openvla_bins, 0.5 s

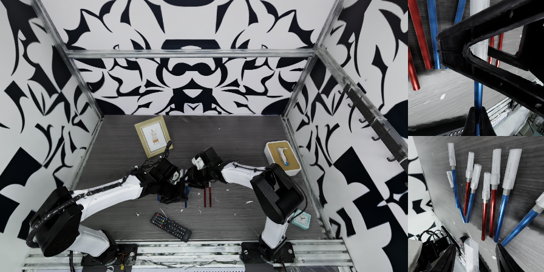R -78 209 878, -76 42 49, 65 49 59, 46. L -80 262 820, 55 52 65, 83 -36 -42, 7. Camera 885, 1 -63 -78

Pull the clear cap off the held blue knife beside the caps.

128 123 132 129 127 129 0 128 132 125 128 128 128 0
